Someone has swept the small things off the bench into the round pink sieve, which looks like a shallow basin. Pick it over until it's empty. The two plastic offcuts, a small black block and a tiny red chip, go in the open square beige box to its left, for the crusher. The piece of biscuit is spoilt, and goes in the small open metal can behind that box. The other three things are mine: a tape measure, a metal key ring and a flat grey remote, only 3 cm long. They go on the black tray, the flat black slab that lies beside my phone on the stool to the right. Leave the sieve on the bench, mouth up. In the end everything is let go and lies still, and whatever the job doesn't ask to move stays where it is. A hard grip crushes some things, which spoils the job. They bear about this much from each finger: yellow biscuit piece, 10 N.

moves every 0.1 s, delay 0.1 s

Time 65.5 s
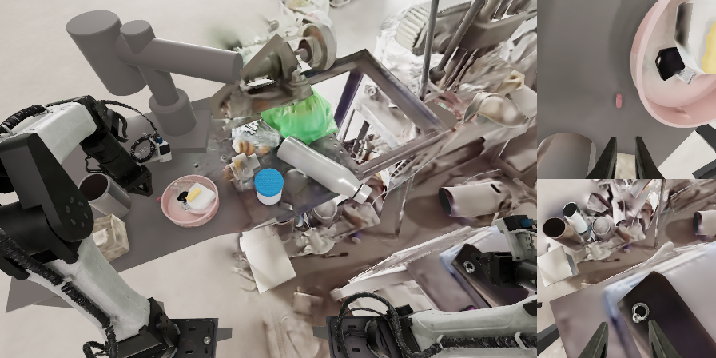C559 R629650283499585553600500503036 L420639321514599492577484438017

L503525505500500497500
L503526504
L503527504
L502524505
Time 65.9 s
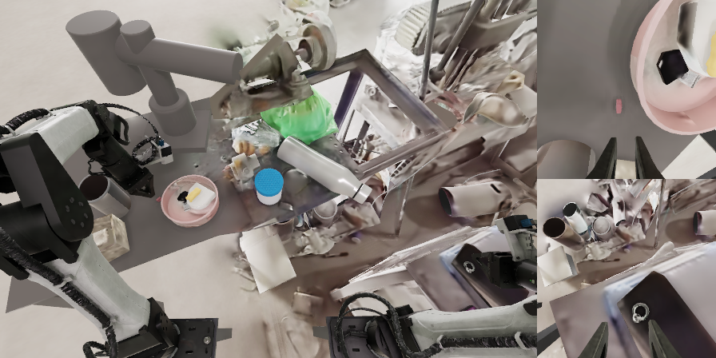C559 R629650283499585553600500503036 L420641321514599493577484438017

L502522505
L503519504499500497500
L503518503498500497500
L503518503498500497500
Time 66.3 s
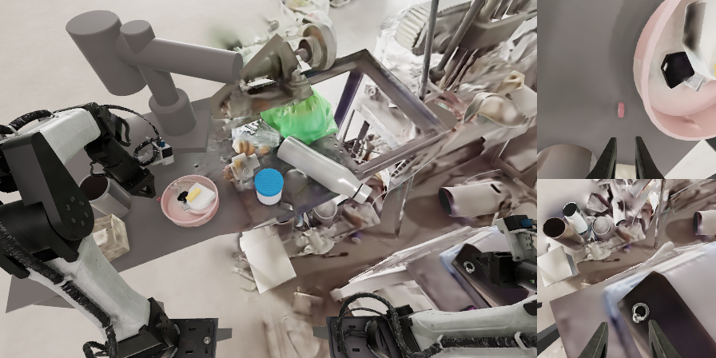C559 R629650283499585553600500503036 L420642322514599493577485438017

L503518503498500497500
L502514503
L502508502
L501502501
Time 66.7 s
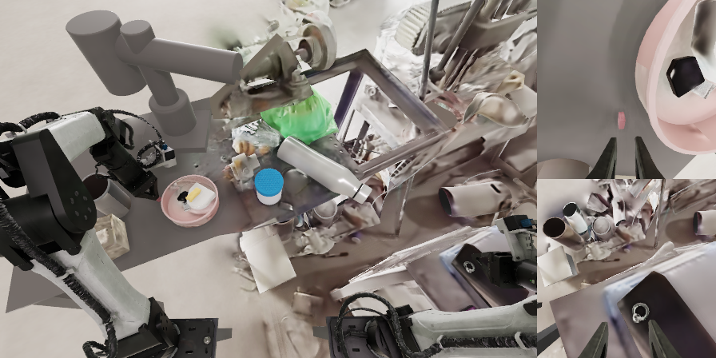C559 R629650283499585553600500503036 L420646322517598492576482438017

hold
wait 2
L500505500
L501508500
L501511500
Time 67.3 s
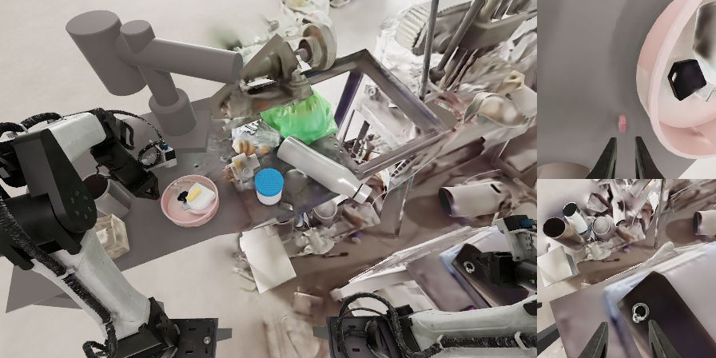C559 R629650283499585553600500503036 L421647322517598492576482438017

L501509500
L501509502
L501508503
L501508502
